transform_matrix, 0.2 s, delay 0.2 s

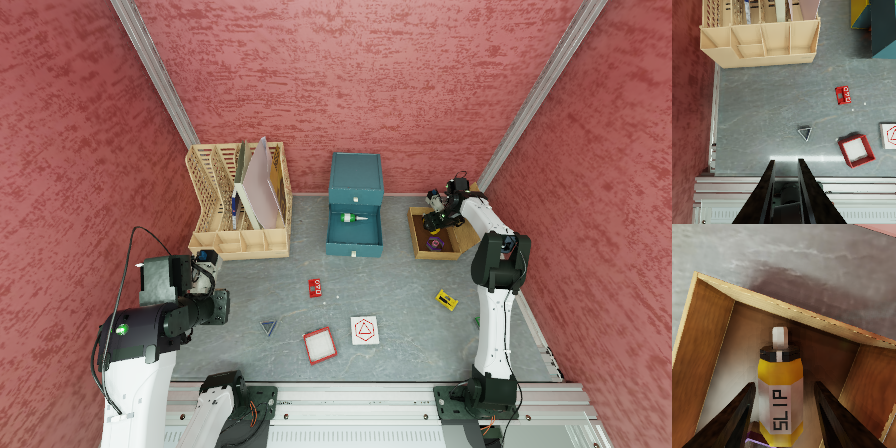R 569 -330 28, 35 12 -93, 31 -95 -1, 59. L 177 321 235, 50 0 -86, 0 -100 0, 26. Camera -47 59 799, 63 -1 -78, 0 -100 1
right matrix: 0.886 0.306 0.349 0.569 0.283 -0.952 0.117 -0.330 0.368 -0.005 -0.930 0.028; gripper: 0.059
left matrix: 0.864 0.000 0.504 0.177 0.000 -1.000 0.000 0.321 0.504 -0.001 -0.864 0.235; gripper: 0.026

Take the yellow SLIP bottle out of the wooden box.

right matrix: 0.887 0.303 0.347 0.569 0.283 -0.953 0.110 -0.330 0.365 0.000 -0.931 0.025; gripper: 0.060
left matrix: 0.864 -0.001 0.503 0.177 -0.001 -1.000 0.000 0.321 0.503 0.000 -0.864 0.235
